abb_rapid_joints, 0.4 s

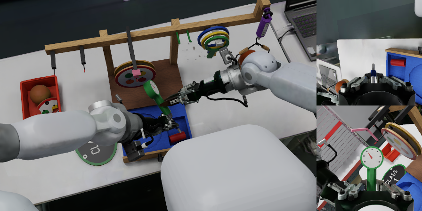R joints 25 29 -79 90 99 -25 -46, 467 -75 259, 6 93 -37, 65 -32 -69, 22. L joints -54 -62 107 -113 6 -5 6, 404 -94 218, 14 -67 -73, 6 74 -67, 12. Camera -31 79 1314, 42 -12 -90, -27 -96 0
T_ROB_R: MoveAbsJ [24.7,29.2,-78.9,90.5,98.9,-25.5,-45.7], vmax, fine, tool0;
T_ROB_R: g_MoveTo 21.9;
T_ROB_L: MoveAbsJ [-53.6,-62.5,107.0,-112.7,6.0,-4.8,6.2], vmax, fine, tool0;
T_ROB_L: g_MoveTo 12.4;

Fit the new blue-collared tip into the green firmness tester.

T_ROB_R: MoveAbsJ [24.6,29.1,-78.9,90.6,98.9,-25.5,-45.5], vmax, fine, tool0;
T_ROB_R: g_MoveTo 0.0;
T_ROB_L: MoveAbsJ [-54.3,-61.9,107.1,-111.8,5.7,-6.4,6.4], vmax, fine, tool0;
T_ROB_L: g_MoveTo 0.0;
